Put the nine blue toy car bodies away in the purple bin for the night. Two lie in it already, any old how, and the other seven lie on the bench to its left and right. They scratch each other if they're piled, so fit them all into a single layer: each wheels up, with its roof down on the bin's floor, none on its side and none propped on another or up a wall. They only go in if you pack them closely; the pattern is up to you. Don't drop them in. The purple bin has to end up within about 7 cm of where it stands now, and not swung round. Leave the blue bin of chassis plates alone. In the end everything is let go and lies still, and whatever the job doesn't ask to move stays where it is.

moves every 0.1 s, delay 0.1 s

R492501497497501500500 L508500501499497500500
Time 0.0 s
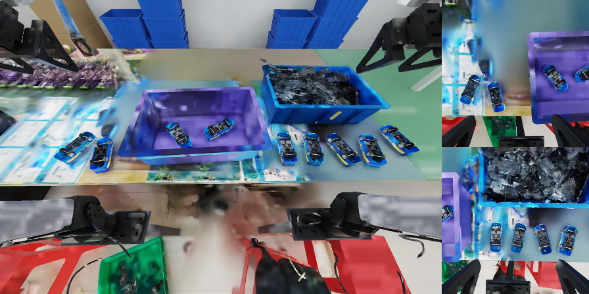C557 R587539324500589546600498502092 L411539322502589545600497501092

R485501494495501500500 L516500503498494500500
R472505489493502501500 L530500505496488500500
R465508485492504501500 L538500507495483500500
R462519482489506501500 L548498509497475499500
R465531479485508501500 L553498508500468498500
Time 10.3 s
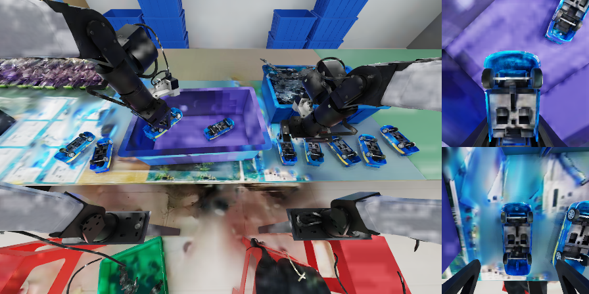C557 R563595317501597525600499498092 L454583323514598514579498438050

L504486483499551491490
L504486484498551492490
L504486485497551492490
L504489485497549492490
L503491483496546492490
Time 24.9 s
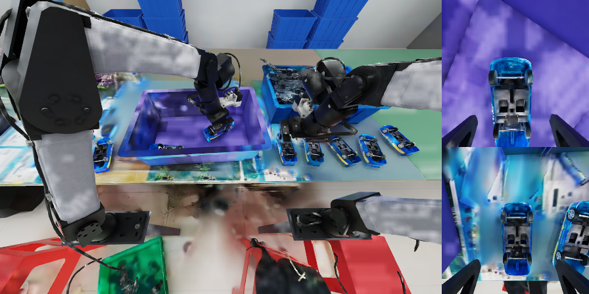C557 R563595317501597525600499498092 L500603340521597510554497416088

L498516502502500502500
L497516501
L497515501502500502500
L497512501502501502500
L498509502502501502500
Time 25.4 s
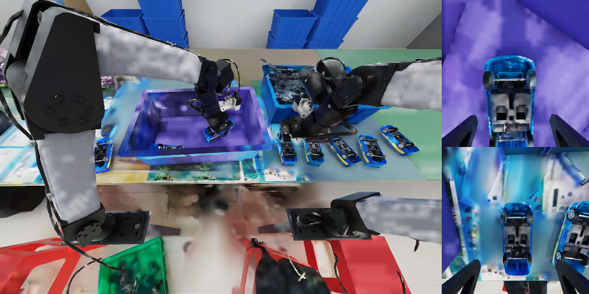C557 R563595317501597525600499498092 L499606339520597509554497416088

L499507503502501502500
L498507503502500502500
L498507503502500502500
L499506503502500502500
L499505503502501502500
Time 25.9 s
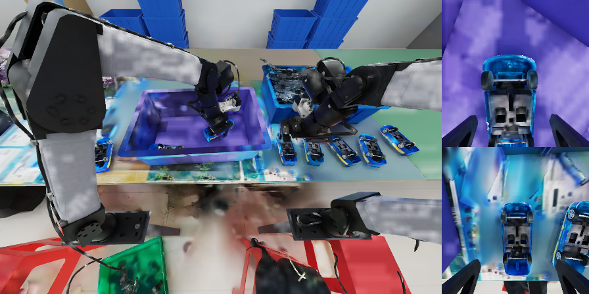C557 R563595317501597525600499498092 L499607339520598509554497416088

L499505503502501502500
L499504503503501502500
L499504503503500502500
L499504503503500502500
L499503503503500502500
L499503503503501501500
L499504503503501501500
L499504503503501501500
L499504502
L498504502
L498504502
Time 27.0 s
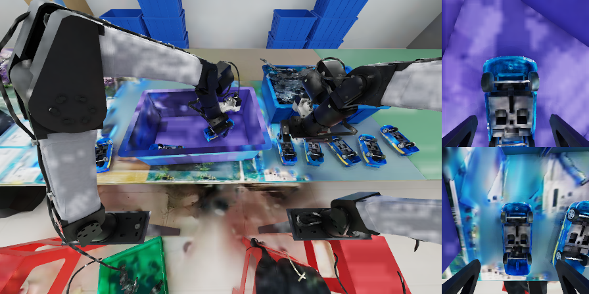C557 R563595317501597525600499498092 L499607340520598509554497416088

L498504502
L498504502
L498504502
L498504502
L498503501
L499502501
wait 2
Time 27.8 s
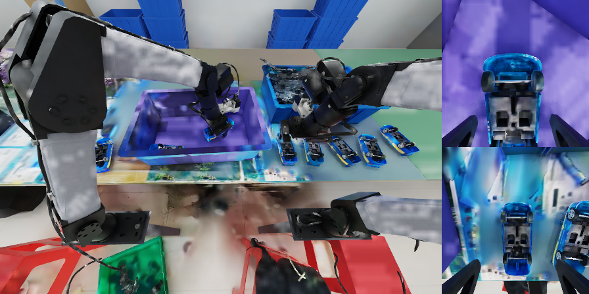C557 R563595317501597525600499498092 L499609340519598510554498416088

hold
hold
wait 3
L501499499500501500460
L501499500500501500460
L500499500500501500467
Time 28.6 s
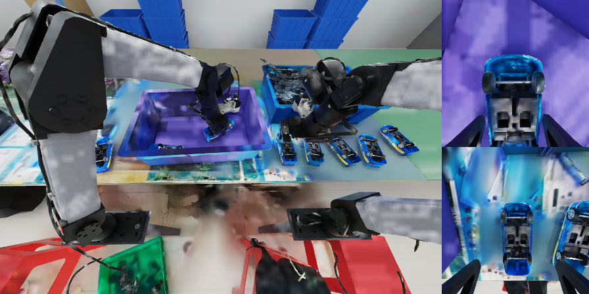C557 R563595317501597525600499498092 L499609340519598511554499416060

L500499500500500500486
L500499500500500500487
L500499500500500500487
hold
L500491500
L500483500
L501470500
L501457501
L499442501501502499490
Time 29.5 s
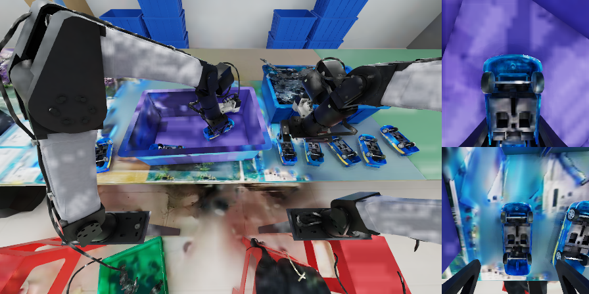C557 R563595317501597525600499498092 L499607340518598511554499416050

L494432499501503499490
L475428492500511500490
L458424489500519499490
L436437484499528500490
L425452483498535498490
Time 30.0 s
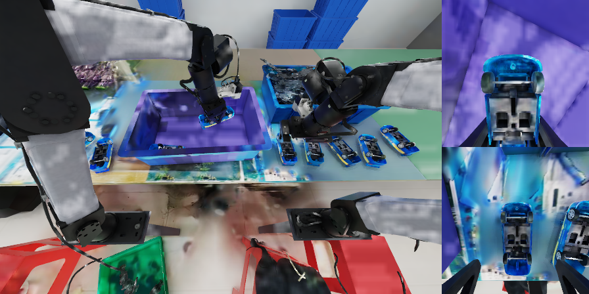C557 R563595317501597525600499498092 L494590340518598510543501410050

L420471477497540498490
L421485470495544499490
L431494469495545498490
L438496471496544497490
L455505474497536496490
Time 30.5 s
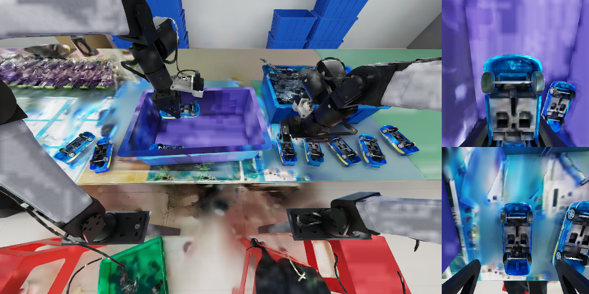C557 R563595317501597525600499498092 L462584338518598501503500400050

L470512477497528495490
L486514481498519494490
L497511489500511493490
L502501497502505493490
L503493500502502493490
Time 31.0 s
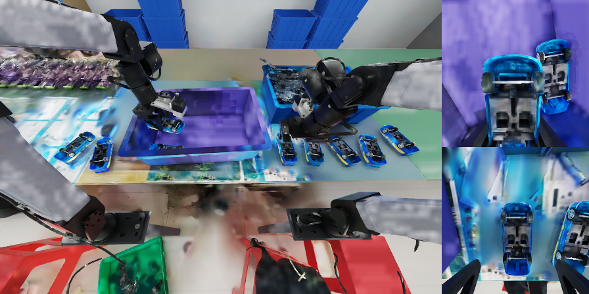C557 R563595317501597525600499498092 L451593331516598490475494403050

L503489500502500494490
L503488498501500494490
L502488496500499495490
L502488495500499495490
L502489495499499495490
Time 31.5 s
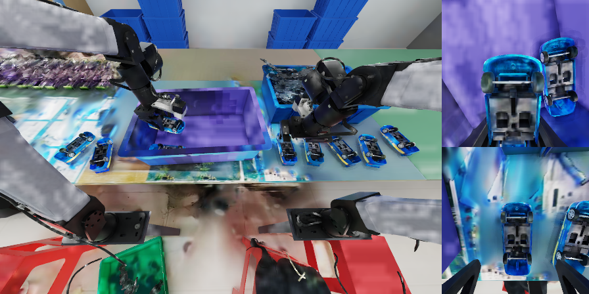C557 R563595317501597525600499498092 L451594332516598492472497404050

L502489495499499495490
L502489495499499495490
L502488495499499495490
L502489495499498495490
L501489495499498496490
L500489495500499496490
L500489495500499496490
L500489495499499496490
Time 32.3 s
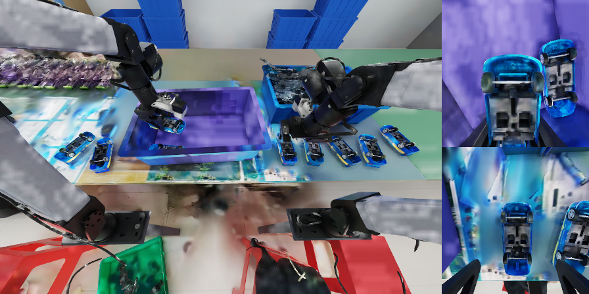C557 R563595317501597525600499498092 L452593332518598492472497404050

L500490495499498496490
L500491495499498497490
L500491495499498497490
L500491495499499497490
L500491495499499497490
L500491495499498497490
L500491495499498497490
L500491495499499497490
L500491495499498497490
L500491495499498497490
R500506502 L500497495500498497490
R499512504502500500500 L500503495501497497490
R498522503 L499511495501497498490
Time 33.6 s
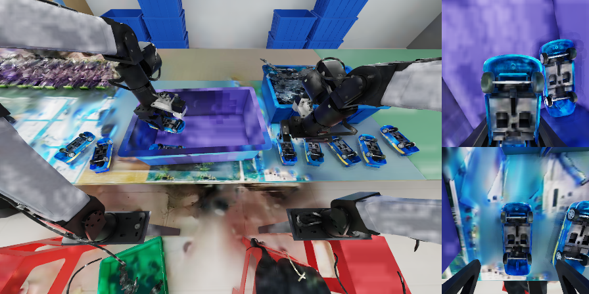C557 R563596317501597525600499498092 L451594332518598492472498404050

R498530503 L500515497502496498490
R498530505 L501516501502496498490
R498525509503501501500 L501515502502496498490
R497517511504501501500 L502511504502497498490
R498512509504501501500 L501511503501497498490
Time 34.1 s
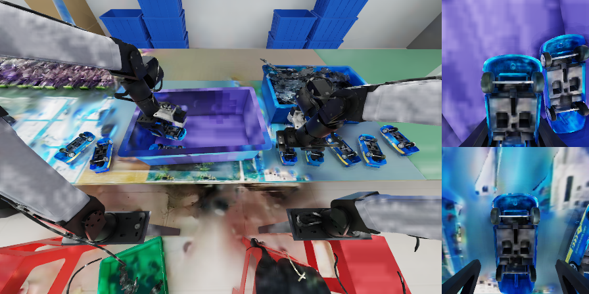C557 R563606315502597522600499499092 L451601330518598493472498404050

R499510506503501501500 L501511501500496498490
R499509504 L501512500499496499490
R500509503 L500512499498496499490
R500507502501501500500 L500510499498497499490
R500506502 L500511497497497499490
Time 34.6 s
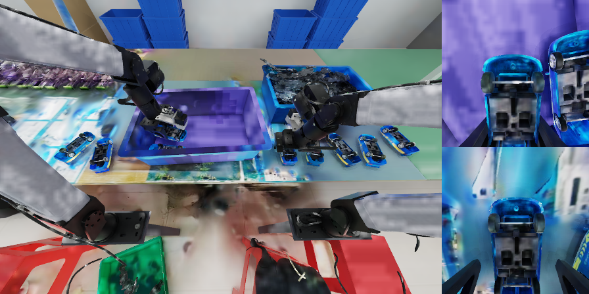C557 R563609316501597524600499499092 L451605331519598496472502404050

R500504503 L500513495496497499490
R500504503 L499513495495497500490
R500504503 L499510495495497500490
R500503502 L500507496496497499490
R500503502 L500505496496497499490
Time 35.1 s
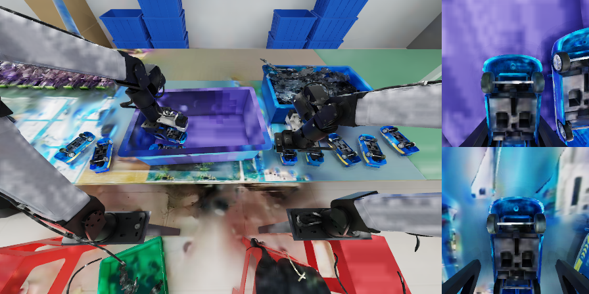C557 R563609316501597524600499499092 L451607331519598496472501404050

R500503502 L500505496496497499490
R500503502 L500505496496497499490
R500503502 L500505496496497499490
R500503502 L500505496496497499490
R500503502 L500505495496497499490
R500502502 L500505495496497499490
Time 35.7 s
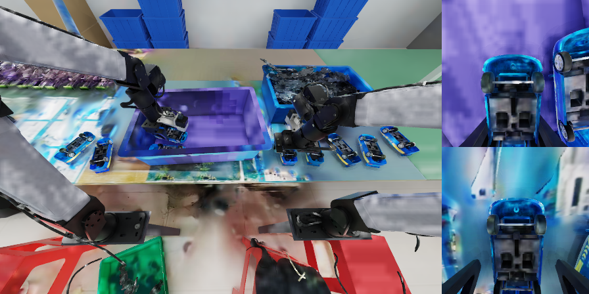C557 R563610316501597524600499499092 L451607331519598496472502404050

L500504495496497499490
L500503496497497499490
L500503496497497499490
L500503496497497499490
L500503496497497499490
L500503497497497499490
L500503497497497499490
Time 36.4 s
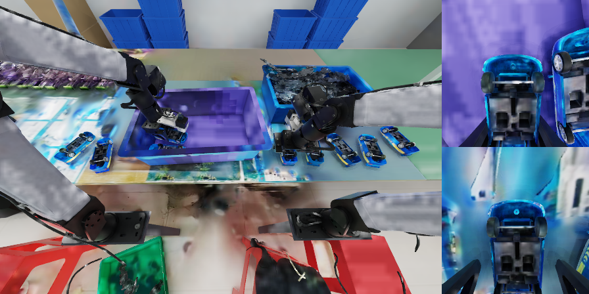C557 R563610317501597524600499498092 L451608331519598495472501404050

L500502497497497499490
L500502497497497499490
L500502498497498499490
L500502498497498499490
L500501498498498499490
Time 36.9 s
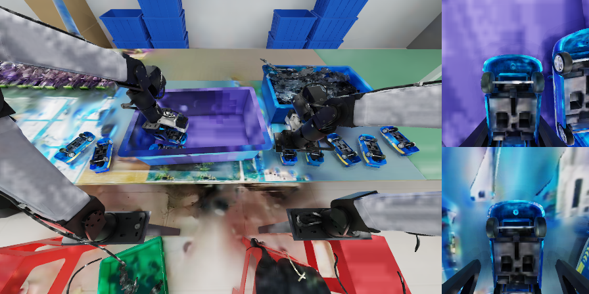C557 R563610317501597525600499498092 L451608331519598495473500404050

L500500498
hold
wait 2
R500500499500499500460 L500504498
R500500499500499500460 L500507498
R500500500500499500464 L500507499
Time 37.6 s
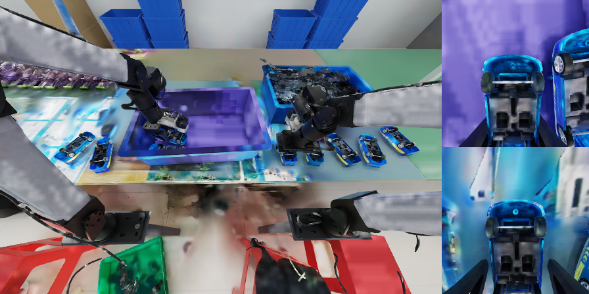C557 R563610316502597524600499498063 L451609330519598494474499403050

R500499501500500500484 L501506499
R500499501500499500487 L501506499499499500515
R500499501500499500487 L501505499499499500515
R500499501500499500487 L501505499499499500512
L501504499
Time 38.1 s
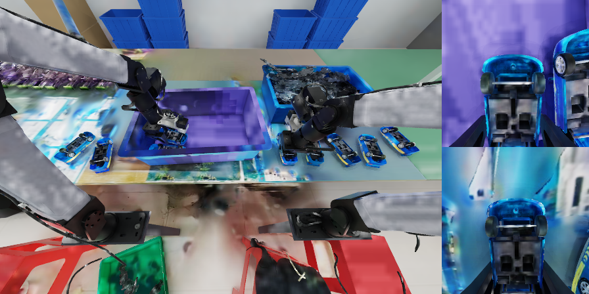C557 R563610316502597524600499498050 L451609330519598494475500403063

L500504499
L500504499
R500492501 L500494498
R500485501 L500485498
R500475501 L500479498
R499464502 L500474499
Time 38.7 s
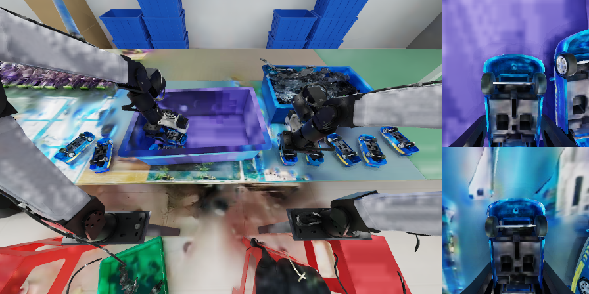C557 R563610316502597523600499498050 L451609330519598494475499403063

R499452504 L501470500
R499445502 L500467499
R497438500501497500490 L500459498
R496434497500495500490 L500452497
R489432499499489499490 L497439496500497499500
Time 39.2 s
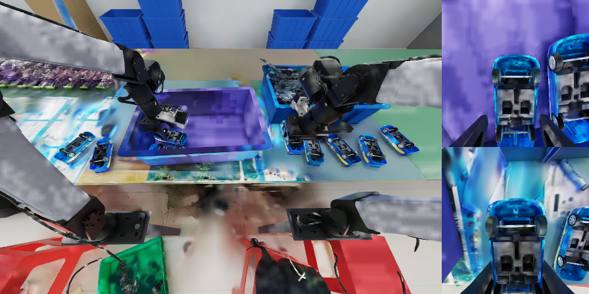C557 R562593319501597526600499498050 L451603331519598493475498403063

R483432501498484498490 L493430492499494498500
R473442506497476498490 L481428486498482496525
R466456509495470497490 L471430480497472495525
R462475511495466496490 L464449475496464493513
R458485513496463497490 L463465475497460492500
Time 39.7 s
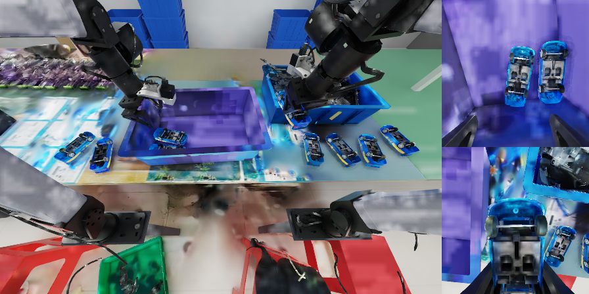C557 R552570327498596528598496522050 L445581332524597500493502400088

R456491515497462498490 L465481476498458491500
R454492518498461499490 L466491476498457491500
R453492520500460500490 L467493483501457491500
R452492520500460501490 L466492490506457492500
R452492520500460502490 L465491494509457493500
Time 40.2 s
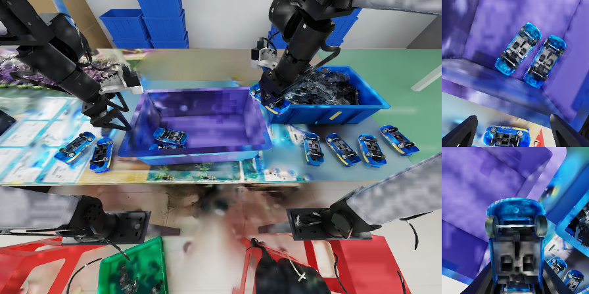C557 R536569337492597523578492562050 L428577322528595512547497412088

R451492520500460502490 L465490496510457493500
R452493518500459502490 L464490497511457494500
R452494517499459502490 L463490498511457495500
R456503516499461502490 L462490498512457497500
R461511516498464502490 L461490499513457498500
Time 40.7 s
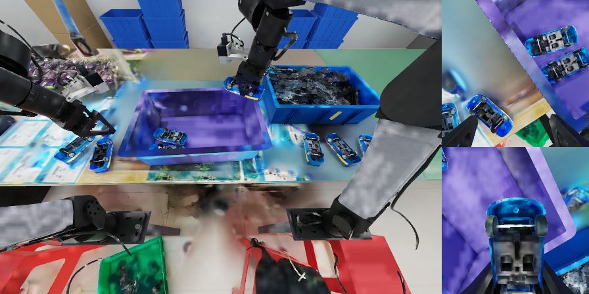C557 R518569350483596520542488590050 L413577316522592533587497451088

R475524511497470502490 L459492499513457500500
R485529509497476502490 L456494498512456502500
R494532506497483503490 L455508499511459504500
R498534509498488504490 L456521499511461505500
R502536510498493505490 L464532502510470506500
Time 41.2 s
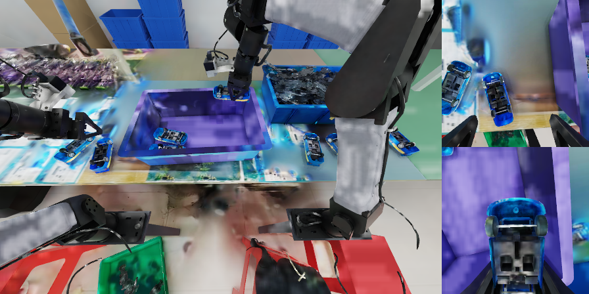C557 R511580355481597513513490599050 L401580311504588547600495501088

R504535513499496506490 L470533507509479508500
R503527513500498506490 L475521513510487509500
R500520512501498506490 L477512516510492510500
R498511509500498506490 L479500516510494509500
R498507506499499505490 L481494514508496509500
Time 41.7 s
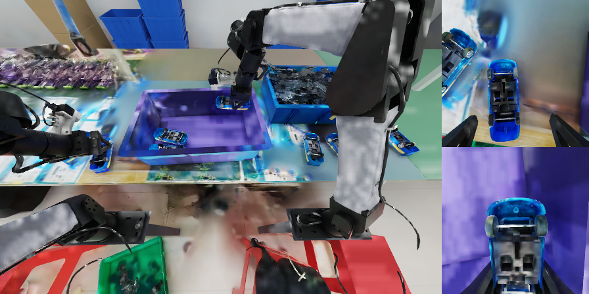C557 R513591358480597512509490599050 L397596309495587548598494521088

R499504504498499505490 L483490512506496508500
R499503502498499504490 L485491510505497507500
R499503501498499504490 L487492508504497506500
R499503501498500504490 L488492507504497506500
R499503501498500504490 L488492507504497506500
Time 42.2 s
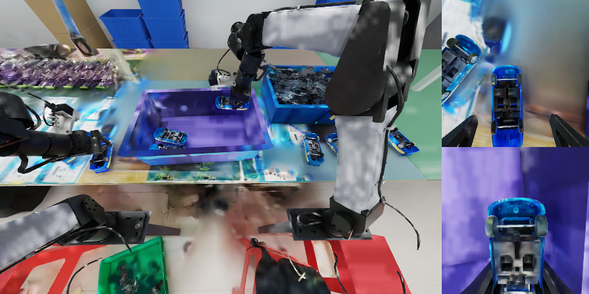C557 R513592359480597513509489599050 L395597311492586551597495522088

R500503500497500504490 L488492507504498506500
R500503499497500504490 L488492506503498506500
R500503499497500504490 L489492506503498506500
R500503499497500504490 L489492506503498506500
R500502499497500504490 L489492506503498506500
R500502500497500504490 L489492506503498506500
R500502500497500504490 L489492506503498506500
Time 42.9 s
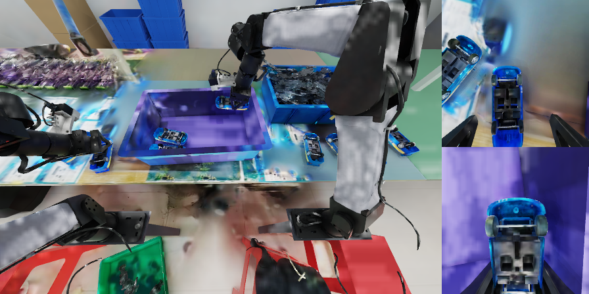C557 R513592359479597512509489599050 L395596311492586551597496523088

R499502499498500503490 L490493506503498506500
R499502499498499503490 L492493505503499504500
R499502499498499503490 L495494504503499503500
R499501499498499503490 L497495503
R500502499498500503490 L497496503
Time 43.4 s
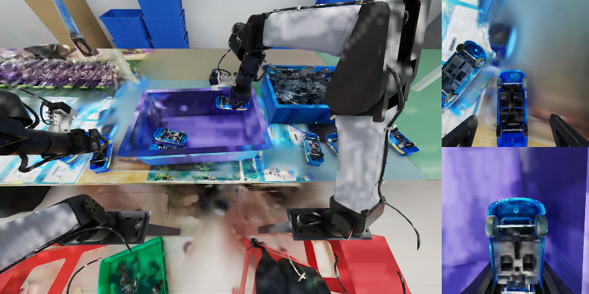C557 R513592359478597512509490599050 L393596312489585552597499524088

R500501499498500503490 L498496502
R499501499498500503490 L498496502
R499500499498500502490 L498497501
R500500499498500502490 L498496502
R500500499498500503490 L498496502
R500500499498500503490 L498496501
R496506500498500502490 L497502503
R494511501499500501490 L496507505503500502500
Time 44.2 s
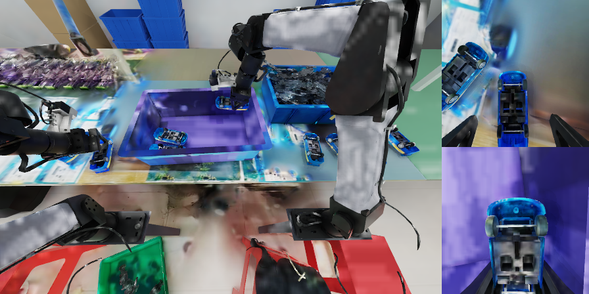C557 R513593359478597512509490599050 L393595312488584553597499524088

R491518501499500500490 L496517505502500502500
R489524501499500499490 L497526503
R492519500 L497519503
R493520499 L496516504503500502500
R494519498 L495512506504500503500
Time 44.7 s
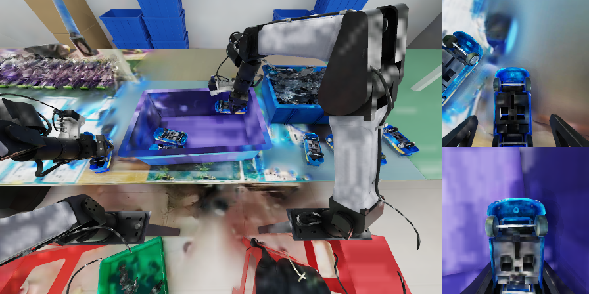C557 R512599360479597511508491599050 L393603312488585552597499524088

R495517499 L497513504503500502500
R495517499 L498511502
R495515500 L498507502501500501500
R496514499 L498506501
R496513499 L499507500
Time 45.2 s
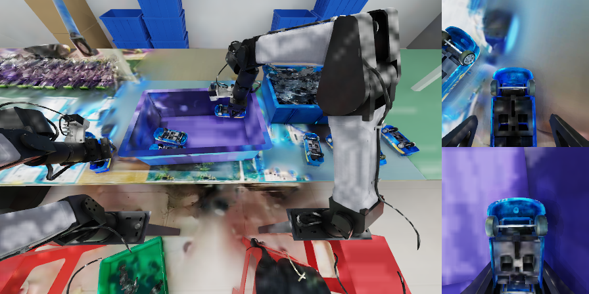C557 R512604360479597511508490599050 L392607313487584553597500524088

R496510499 L500506499
R497511498 L500505499
R497512497499501499490 L499503500
R498512496 L499502500
R498510497 L500502499
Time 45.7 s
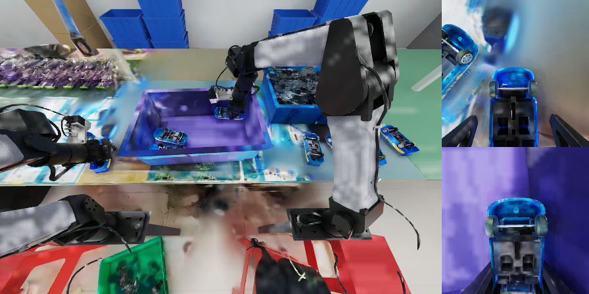C557 R511607360478597512508490599050 L392609313487583554597500524088

R498508497
R499506497 L500502499
R499505497 L500502499
R499505497 L500502499
R499505497 L500502499
R499505497 L500502499
R499505497 L500502499
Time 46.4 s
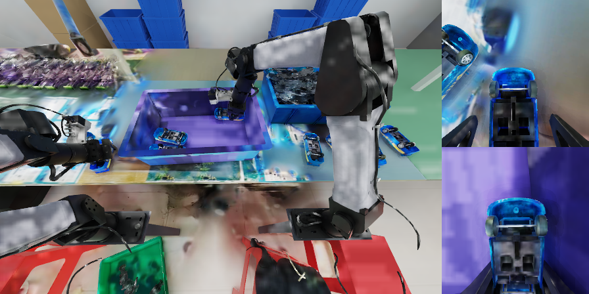C557 R511608360479597512508490599050 L392609313487583554597500524088

R499505497
R499503497
R499502498
hold
hold
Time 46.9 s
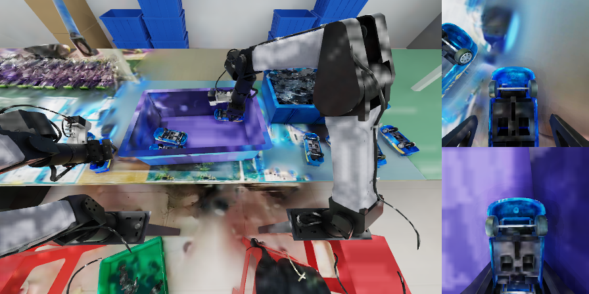C557 R511609359479597511509490599050 L392609313487583554597500524088

R500500499499500499514 L500500499499500500460
R500500499499500499513 L500500499499500500460
R499500499499500500510 L500500499500500500467
L500500500500500499486
R501498502 L500500500500500499487
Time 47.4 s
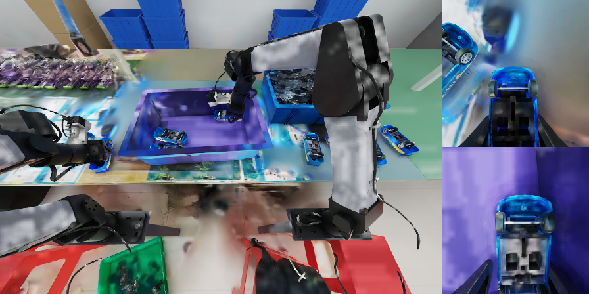C557 R511610359480597510509491599061 L392609313487583554597500524050

R501497502 L500500499500500500487
R501497502
R501492502 L500494499
R501487502 L500487499
R500481502 L501478499
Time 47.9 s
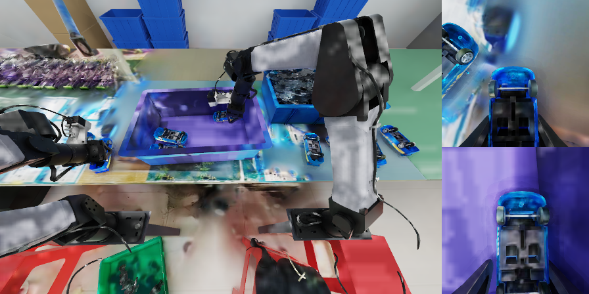C557 R511610359480597510509491599061 L392609313487583554597500524050

R500476503 L500469500
R500471503 L499457503
R500469502 L499451503
R500461502 L502447501499499499490
R501454501 L506444498
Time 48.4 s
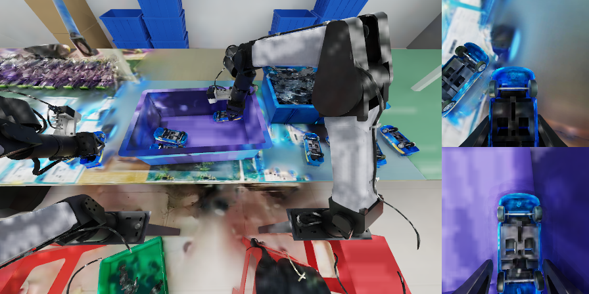C557 R511606359480598510509492599061 L391598314486582555597501524050

R502441500 L514440500497497498490
R504432497500501500500 L522438501497494498490
R514422491500504500526 L534443506497491497490
R524419485500506501526 L538449506497486497490
R544429474496512499514 L543462508497481497490
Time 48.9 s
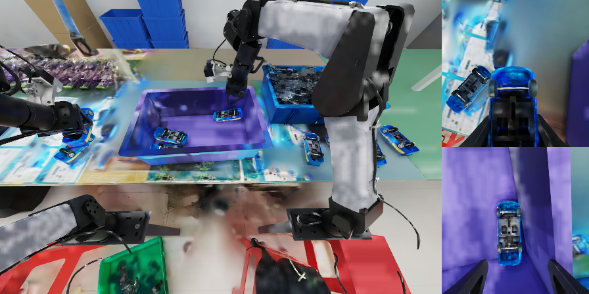C557 R509585362478597514510488599080 L398576319485582555597501526050

R558425470496517499500 L544471511497476498490
R576431467497523500500 L544482514497473499490
R585440465499526501500 L542486516498470500490
R588460460499527501500 L539487518500468501490
R585475461499527501500 L539487519501467502490
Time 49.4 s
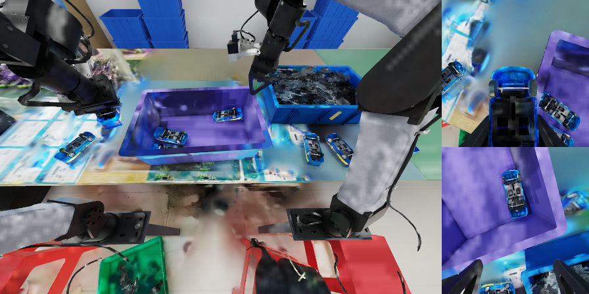C557 R531567352482598513532494594087 L421569329478585548591500541050

R580484466500527502500 L540488519502468503490
R578486470502527502500 L541489518502469503490
R577485472504527502500 L538491517502471504490
R576484472505527503500 L535492516501472504490
R575484471505526503500 L525503513500475505490
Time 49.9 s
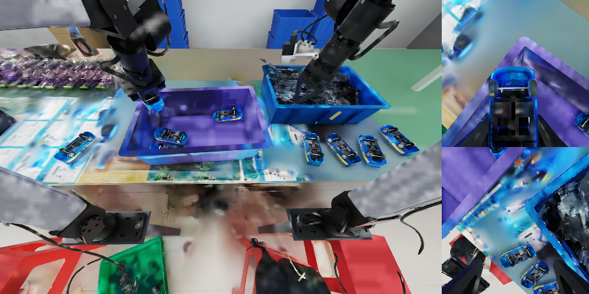C557 R565565337487598512565499576087 L444568343466585540574498567050

R574486469505525503500 L519513511499477506490
R571490469504523503500 L504522504498483507490
R567493468504521503500 L495525503498488507490
R559502470505518503500 L488524500499493506490
R553511472505516503500 L486527503500496506490
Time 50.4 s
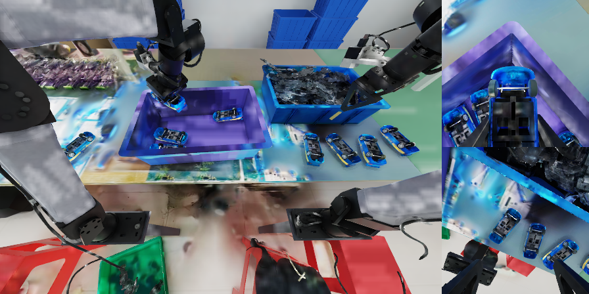C557 R598566326493599515590499544087 L453578350459585532558498581050

R541522479506511503500 L485529504500498506490
R534528487508508502500 L484528507500498505490
R523533494509504500500 L486522507500499505490
R518535500510502499500 L488517507500500505490
R512533505510500498500 L491510503500501506490
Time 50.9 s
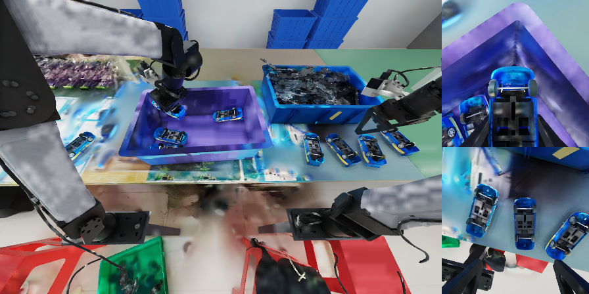C557 R613582315492599513597504525087 L450589352457585531555498584050

R510531509511499498500 L492505500499502506490
R507524511510498498500 L492501498498502506490
R506519511509498498500 L492499497497502507490
R506508510508498499500 L491499497497502507490
R504501508507498500500 L491499496497502507490
